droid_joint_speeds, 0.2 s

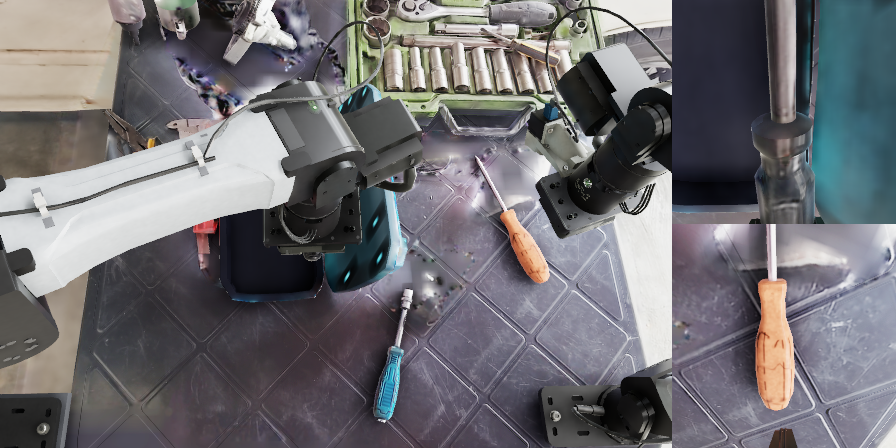R joints 19 85 60 -66 0 0, 226 -311 101, -1 0 -100, 32 -95 0, 0. L joints -63 131 120 -79 0 -64, 202 -8 98, 0 -1 -100, 2 -100 1, 21. Camera -2 0 704, 35 -6 -94, -2 -100 5

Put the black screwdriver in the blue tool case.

[0.00, 0.00, 0.00, 0.00, 0.00, 0.00, 1.00, 0.01, -0.07, -0.50, 0.41, 0.00, 0.01, 1.00]
